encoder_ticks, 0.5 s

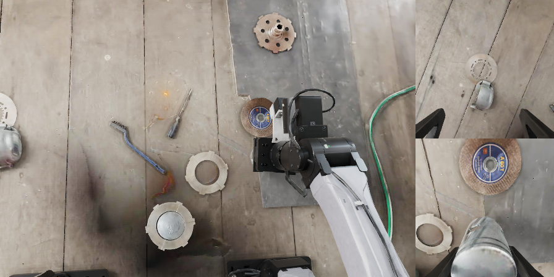R joints 2 82 57 -55 1 5, 267 -219 86, 15 -1 -99, -5 -100 0, 58. L joints 23 89 83 -59 1 0, 340 372 188, 38 14 -92, 37 -93 1, 92. Camera 178 21 767, 18 -15 -97, -3 -99 15
2072,2976,2691,1418,2065,2104,58,2307,3066,2994,1375,2064,2053,92

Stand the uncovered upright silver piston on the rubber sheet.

1888,2979,2693,1440,2060,2054,18,2307,3066,2994,1375,2064,2053,92
